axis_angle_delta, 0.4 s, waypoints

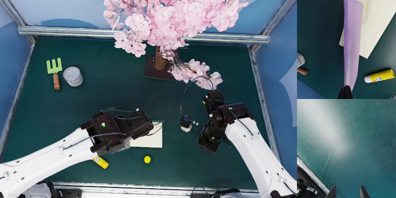R 202 -243 111, -12 6 -99, 84 -52 -13, 31. L 220 71 181, 39 13 -91, -86 -29 -41, 1. Camera 41 -32 843, 42 0 -91, 4 -100 2

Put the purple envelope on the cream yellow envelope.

right position: 0.0 0.0 0.0; rotation: 0.29 -0.36 -0.89 0.1; gripper: 3.0
left position: -2.0 -4.8 0.2; rotation: 0.06 0.06 -1.00 14.7; gripper: 0.0
